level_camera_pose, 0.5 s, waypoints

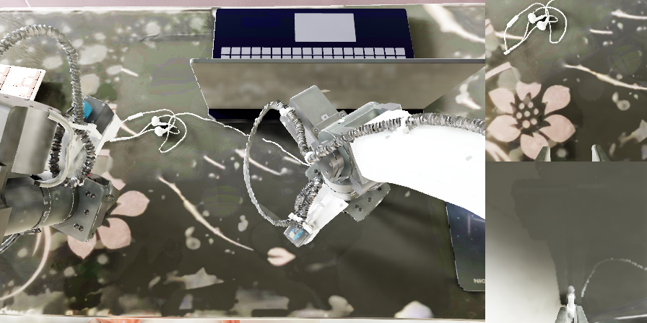R 144 677 290, 21 95 21, -69 -1 73, 5. L -196 539 237, 23 86 46, 89 0 -45, 31. Camera 691, -3 89 45, 100 3 0
R536669323521595521431499573005 L451635309523586546589500455031

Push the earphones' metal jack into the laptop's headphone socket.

R536667320520596518442497581000
